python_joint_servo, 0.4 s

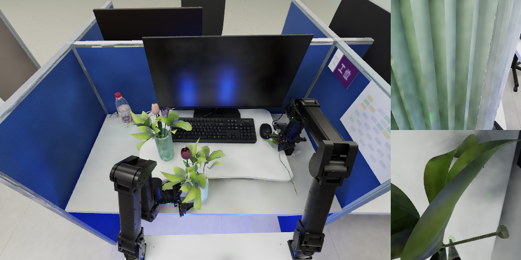R joints -6 117 108 -84 -9 -5, 377 -313 115, -8 16 -98, -4 -99 -16, 3. L joints -16 116 10 89 62 17, 205 74 54, 15 -98 -14, -99 -15 1, 72. Camera -114 72 854, 64 0 -77, -2 -100 -2
right.servo_j([-0.100, 2.044, 1.886, -1.470, -0.160, -0.081])
right.gripper.move(0.003)
left.servo_j([-0.281, 2.030, 0.166, 1.553, 1.078, 0.305])
left.gripper.move(0.072)

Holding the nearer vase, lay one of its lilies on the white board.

right.servo_j([-0.098, 2.105, 1.891, -1.485, -0.133, -0.054])
right.gripper.move(0.000)
left.servo_j([-0.281, 2.024, 0.165, 1.535, 1.063, 0.310])
left.gripper.move(0.065)
